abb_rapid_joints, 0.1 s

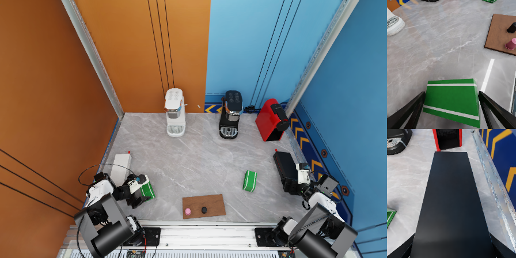R joints -46 64 21 -12 -32 -31, 234 -423 52, 71 2 -71, -5 -100 -8, 81. L joints 38 71 30 -52 48 104, 189 297 59, 41 -62 -67, -87 -48 -9, 94. Camera -123 59 877, 64 1 -76, 1 -100 0
T_ROB_R: MoveAbsJ [-46.0,64.1,21.4,-12.3,-31.6,-30.9], vmax, fine, tool0;
T_ROB_R: g_MoveTo 80.7;
T_ROB_L: MoveAbsJ [38.3,71.4,29.5,-52.5,47.6,103.9], vmax, fine, tool0;
T_ROB_L: g_MoveTo 94.4;

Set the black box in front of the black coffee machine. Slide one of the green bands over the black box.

T_ROB_R: MoveAbsJ [-46.2,63.1,24.1,-10.8,-33.4,-31.0], vmax, fine, tool0;
T_ROB_R: g_MoveTo 39.1;
T_ROB_L: MoveAbsJ [37.9,72.8,28.1,-52.1,42.0,102.5], vmax, fine, tool0;
T_ROB_L: g_MoveTo 94.8;
